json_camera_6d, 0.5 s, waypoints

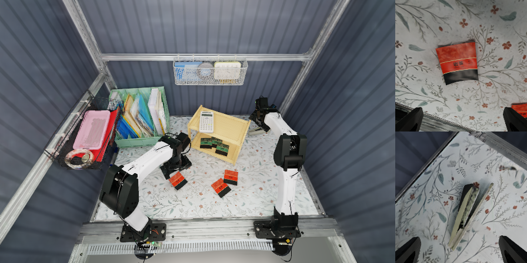R 402 -56 1027, 33 13 94, 69 64 -33, 88. L -101 206 817, 1 64 76, 85 -40 33, 87. Camera 881, 0 -64 -77
{"right": {"position": [0.402, -0.056, 1.027], "rotation": [0.645, -0.754, -0.122, 0.690, 0.644, -0.331], "gripper": 0.088}, "left": {"position": [-0.101, 0.206, 0.817], "rotation": [-0.524, -0.649, 0.551, 0.852, -0.404, 0.334], "gripper": 0.087}}

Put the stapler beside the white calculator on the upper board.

{"right": {"position": [0.403, -0.028, 1.067], "rotation": [0.658, -0.746, -0.107, 0.667, 0.642, -0.378], "gripper": 0.088}, "left": {"position": [-0.101, 0.206, 0.817], "rotation": [-0.524, -0.649, 0.552, 0.852, -0.404, 0.334], "gripper": 0.088}}
